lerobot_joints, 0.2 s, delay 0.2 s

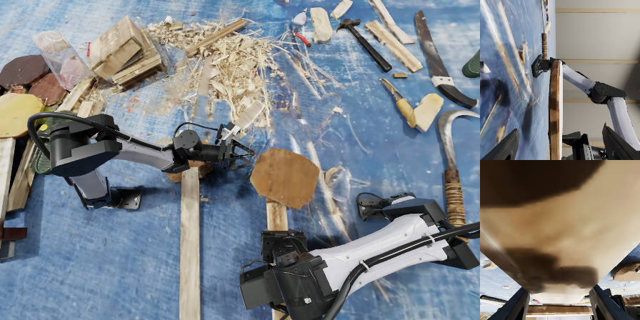R joints 112 130 127 -95 22 -69, -92 -91 144, 38 2 -92, -4 100 1, 58. L joints -67 117 47 68 28 -90, 123 -5 148, -9 -100 -1, 1 -1 100, 82. Camera -82 -3 712, 33 5 -94, 4 -100 -3
{"right_j1.pos": 111.9, "right_j2.pos": 129.9, "right_j3.pos": 126.8, "right_j4.pos": -94.9, "right_j5.pos": 22.0, "right_j6.pos": -68.8, "right_grip.pos": 63, "left_j1.pos": -67.0, "left_j2.pos": 116.6, "left_j3.pos": 47.0, "left_j4.pos": 68.4, "left_j5.pos": 28.5, "left_j6.pos": -90.4, "left_grip.pos": 89}

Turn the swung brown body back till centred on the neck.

{"right_j1.pos": 111.9, "right_j2.pos": 129.9, "right_j3.pos": 126.8, "right_j4.pos": -95.1, "right_j5.pos": 22.0, "right_j6.pos": -68.8, "right_grip.pos": 18, "left_j1.pos": -68.6, "left_j2.pos": 119.8, "left_j3.pos": 52.7, "left_j4.pos": 66.0, "left_j5.pos": 26.7, "left_j6.pos": -90.3, "left_grip.pos": 49}
